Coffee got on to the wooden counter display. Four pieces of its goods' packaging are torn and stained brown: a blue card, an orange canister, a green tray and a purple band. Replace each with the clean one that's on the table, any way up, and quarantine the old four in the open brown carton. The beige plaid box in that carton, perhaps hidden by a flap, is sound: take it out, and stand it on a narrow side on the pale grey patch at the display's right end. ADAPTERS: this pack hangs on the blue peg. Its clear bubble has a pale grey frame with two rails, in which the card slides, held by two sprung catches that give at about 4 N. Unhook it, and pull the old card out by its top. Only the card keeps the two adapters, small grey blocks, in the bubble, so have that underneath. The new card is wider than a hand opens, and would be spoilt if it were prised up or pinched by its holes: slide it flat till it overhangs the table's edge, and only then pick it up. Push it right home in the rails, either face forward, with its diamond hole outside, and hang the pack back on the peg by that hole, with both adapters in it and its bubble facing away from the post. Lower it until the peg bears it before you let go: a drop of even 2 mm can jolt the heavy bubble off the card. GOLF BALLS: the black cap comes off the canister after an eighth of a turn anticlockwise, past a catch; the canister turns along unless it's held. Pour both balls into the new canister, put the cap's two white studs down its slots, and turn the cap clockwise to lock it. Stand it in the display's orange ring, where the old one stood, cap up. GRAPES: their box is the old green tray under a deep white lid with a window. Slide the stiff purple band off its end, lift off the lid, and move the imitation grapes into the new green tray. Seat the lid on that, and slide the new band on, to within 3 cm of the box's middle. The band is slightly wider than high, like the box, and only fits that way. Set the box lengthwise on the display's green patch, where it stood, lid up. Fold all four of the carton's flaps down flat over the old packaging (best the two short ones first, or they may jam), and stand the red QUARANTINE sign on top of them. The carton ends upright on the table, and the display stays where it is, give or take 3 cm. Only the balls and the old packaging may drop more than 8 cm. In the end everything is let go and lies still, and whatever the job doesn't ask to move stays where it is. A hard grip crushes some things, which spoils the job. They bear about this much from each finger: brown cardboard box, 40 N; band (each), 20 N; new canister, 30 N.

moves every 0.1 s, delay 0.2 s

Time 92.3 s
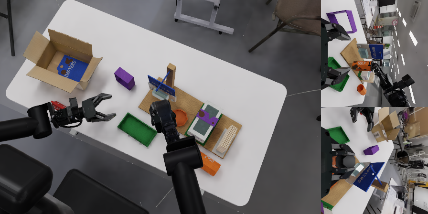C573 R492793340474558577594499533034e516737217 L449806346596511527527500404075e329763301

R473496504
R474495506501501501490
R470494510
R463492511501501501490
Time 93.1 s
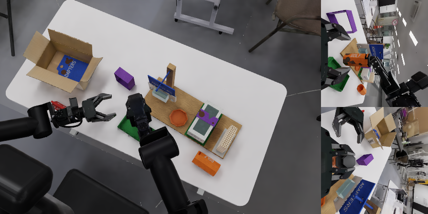C573 R469790346477558578596500528034e509746225 L449806346596511527527500404075e329763301

R484494506
R488495504
R490496504501501500490
R492496503e493506504
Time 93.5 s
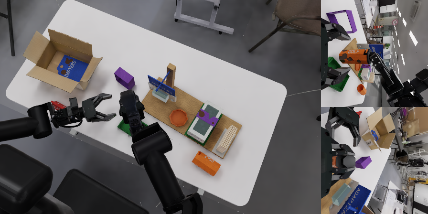C573 R463789349477558578596500528034e507748228 L449806346596511527527500404075e329763301

R491497503
R492497503
R493498503
R496498502
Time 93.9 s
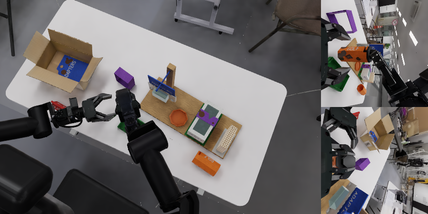C573 R460788350478557579596499527034e505749230 L449806346596511527527500404075e329763301

R498499501
hold
hold
hold
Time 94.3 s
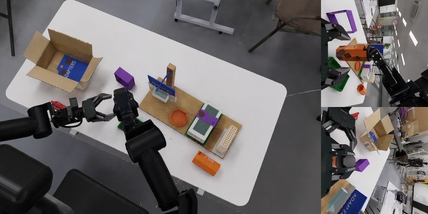C573 R458788350478557579596500527034e504750231 L449806346596511527527500404075e329763301

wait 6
L511502504
L519503507
L519501506
L515501506501500499500
L513501505
L512500504
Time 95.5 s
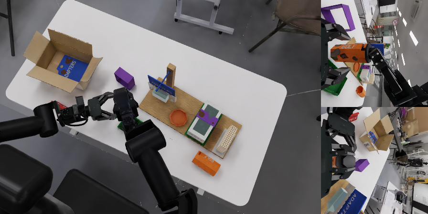C573 R458788351478557579596500527034e504750231 L455807348596511527527500404075e335765302

L508500502
L506500501
L506501502
L507500502
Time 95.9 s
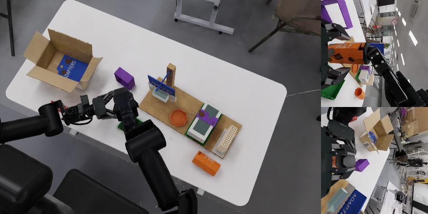C573 R458788351478557579596500527034e504750231 L459807350596510527527500404075e340766302

L507500502
L507500502
L504500501
hold
